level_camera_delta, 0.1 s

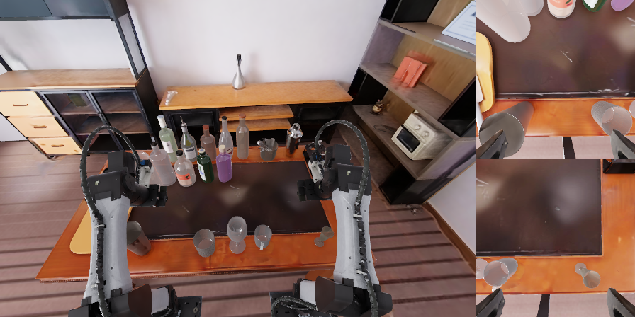R 256 568 386, 0 90 45, 100 -2 4, 93. L -297 568 365, -2 90 44, 100 0 4, 93. Camera 872, 0 72 70, 100 0 0

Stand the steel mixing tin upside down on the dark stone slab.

L496505496500498501460
